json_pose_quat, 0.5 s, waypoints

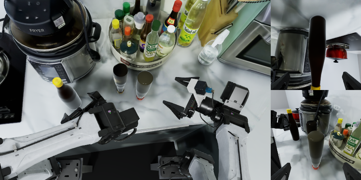R 237 -173 200, 50 85 -16, 86 -51 1, 94. L 197 138 172, 60 52 -61, -68 73 -6, 95. Camera 2 -4 802, 37 -7 -93, -3 -100 6
{"right": {"position": [0.237, -0.173, 0.200], "rotation": [0.319, -0.659, -0.381, -0.564], "gripper": 0.094}, "left": {"position": [0.197, 0.138, 0.172], "rotation": [0.421, -0.342, 0.828, 0.139], "gripper": 0.095}}

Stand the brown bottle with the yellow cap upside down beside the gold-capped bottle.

{"right": {"position": [0.234, -0.174, 0.211], "rotation": [0.327, -0.650, -0.379, -0.572], "gripper": 0.095}, "left": {"position": [0.197, 0.143, 0.174], "rotation": [0.434, -0.319, 0.826, 0.164]}}
